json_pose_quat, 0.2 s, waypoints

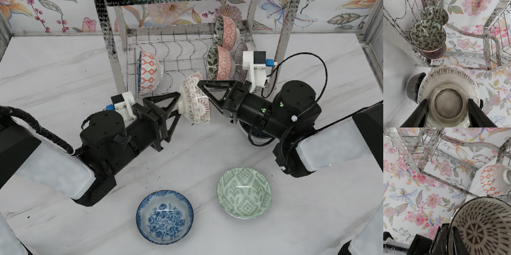R 335 -33 209, 50 86 9, 37 -12 -92, 8. L 329 25 155, 75 -66 -5, 8 2 100, 51. Camera -123 -3 708, 58 -1 -81, -1 -100 0
{"right": {"position": [0.335, -0.033, 0.209], "rotation": [0.662, -0.672, 0.046, -0.328], "gripper": 0.008}, "left": {"position": [0.329, 0.025, 0.155], "rotation": [0.638, 0.650, 0.321, 0.260], "gripper": 0.051}}

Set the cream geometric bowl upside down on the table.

{"right": {"rotation": [0.661, -0.674, 0.048, -0.327], "gripper": 0.046}, "left": {"position": [0.329, 0.025, 0.156], "rotation": [0.641, 0.650, 0.317, 0.258], "gripper": 0.010}}
